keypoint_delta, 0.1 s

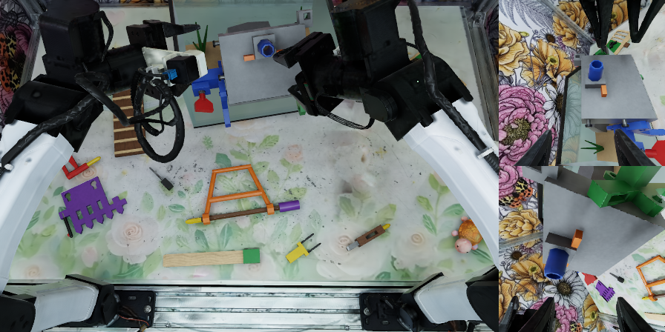R 54 549 361, -56 66 50, 42 75 -52, 59. L -93 516 383, 79 34 52, 12 74 -66, 61. Camera 844, -1 94 34, 100 2 0

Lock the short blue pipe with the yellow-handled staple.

R500520488484515472521513492 L500500500500503497500496503
